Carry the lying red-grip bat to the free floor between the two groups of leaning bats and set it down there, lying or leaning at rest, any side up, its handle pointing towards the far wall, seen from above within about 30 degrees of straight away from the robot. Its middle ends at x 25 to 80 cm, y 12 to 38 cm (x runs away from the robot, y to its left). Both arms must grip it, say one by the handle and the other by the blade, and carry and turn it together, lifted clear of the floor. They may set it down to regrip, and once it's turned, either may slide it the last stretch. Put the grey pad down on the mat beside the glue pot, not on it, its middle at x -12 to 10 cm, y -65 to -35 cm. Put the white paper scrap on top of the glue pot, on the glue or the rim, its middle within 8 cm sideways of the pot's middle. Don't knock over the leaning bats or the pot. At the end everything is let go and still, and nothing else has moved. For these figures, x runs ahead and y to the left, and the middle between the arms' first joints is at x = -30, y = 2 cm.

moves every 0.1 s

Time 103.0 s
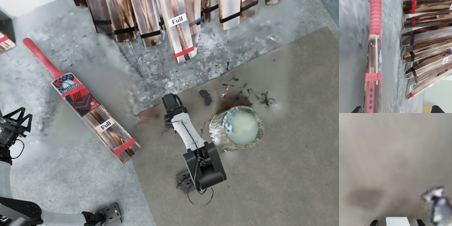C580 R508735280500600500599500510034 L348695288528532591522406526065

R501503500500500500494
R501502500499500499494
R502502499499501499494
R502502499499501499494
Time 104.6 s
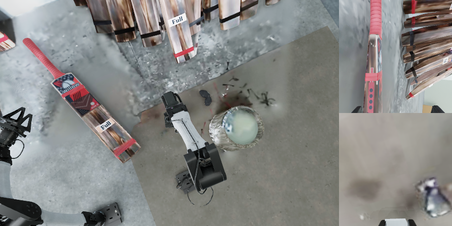C580 R509731280501600497599499510021 L348695288528532591522406526065

R498462501503500502500
R499472499503500502500
R499481498
R499485500
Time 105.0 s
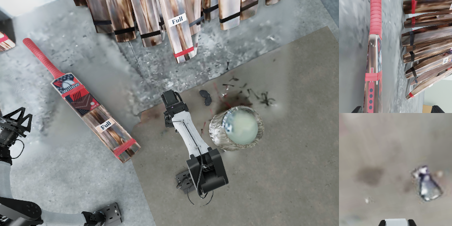C580 R509726280502600497599499510021 L348695288528532591522406526065

R498485502503500502500
R497485503503500502500
R497486503503500502500
R497490503503500502500
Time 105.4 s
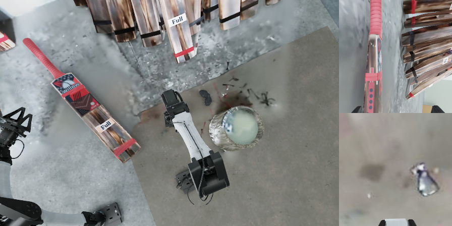C580 R509723280501600499599499510021 L348695288528532591522406526065

R498496501
hold
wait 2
R503495500
R507489499502500500500
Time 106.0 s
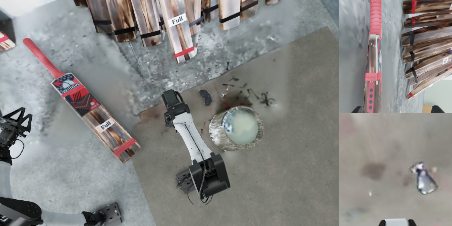C580 R509722280500600500599500510021 L348695288528532591522406526065

R518473499505500500500
R526459498508500500500
R533448497509499499500
R537445496509498498500
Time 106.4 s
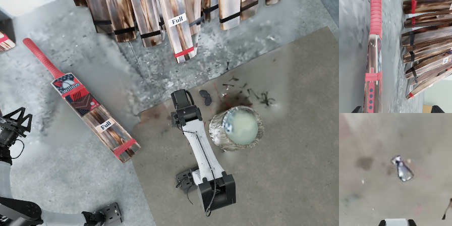C580 R516709280498599510600501507021 L348695288528532591522406526065

R539446493508497497500
R540448491507497497500
R543452490506496496500
R546455490505496496500
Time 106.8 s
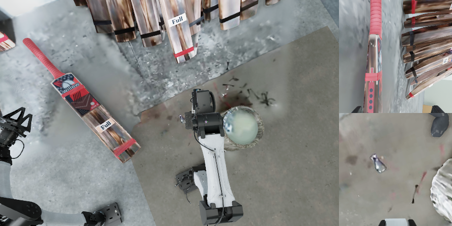C580 R528692279499598520600500506021 L348695288528532591522406526065

R545468490501495496500
R542478491499494496500
R538486491498493497500
R537492493497493498500
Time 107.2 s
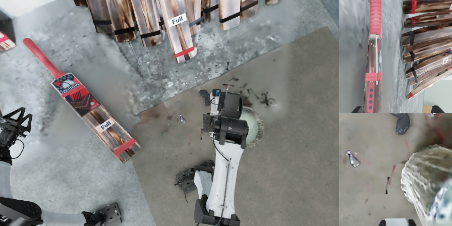C580 R546681276505597523600494503021 L348695288528532591522406526065

R538496496496493498500
R538500498495494498500
R539503499495494499500
R539503499495494499500
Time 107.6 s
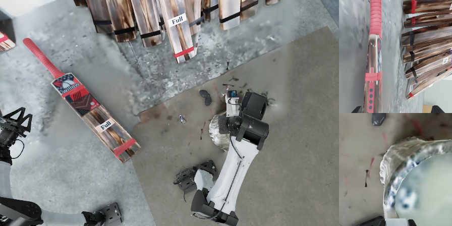C580 R558680274508598519600491504021 L348695288528532591522406526065

R540503500496494498500
R539508501495494499500
R538513500495494499500
R532515501495495499500
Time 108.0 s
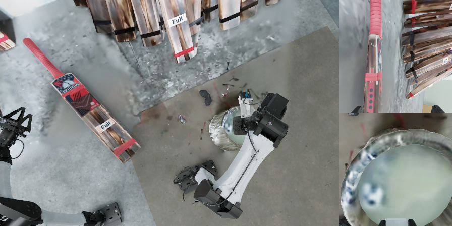C580 R573682272509599513599491505021 L348695288528532591522406526065

R522520503497495500500
R514521506498495500500
R510524505498497500500
R508523505497498501500
